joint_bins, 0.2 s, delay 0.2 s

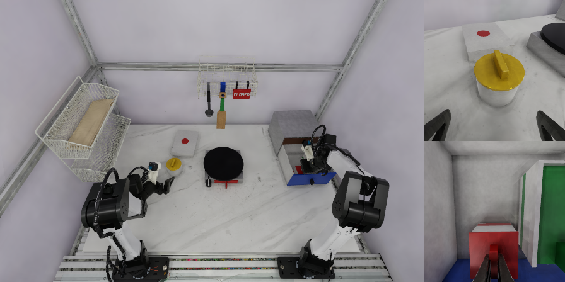R joints -16 102 72 -41 -7 -19, 387 -395 81, 34 2 -94, 6 -100 0, 9. L joints 10 102 20 56 35 12, 370 269 54, 82 -44 -36, -45 -89 6, 92. Camera -126 54 890, 65 -1 -76, 0 -100 1

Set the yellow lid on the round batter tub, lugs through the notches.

128 128 128 128 128 128 6 128 126 128 125 127 127 254
